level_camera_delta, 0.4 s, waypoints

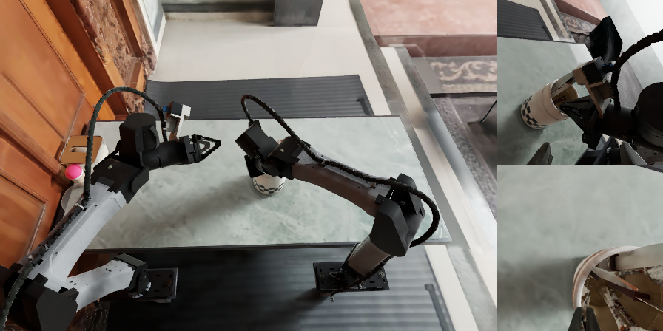R 44 718 443, -11 83 55, 95 -7 29, 5. L -87 585 408, 81 34 47, 55 -72 -42, 55. Camera 892, 1 86 51, 100 -1 0

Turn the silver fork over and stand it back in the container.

R507495500493488507495 L500500500501500500501
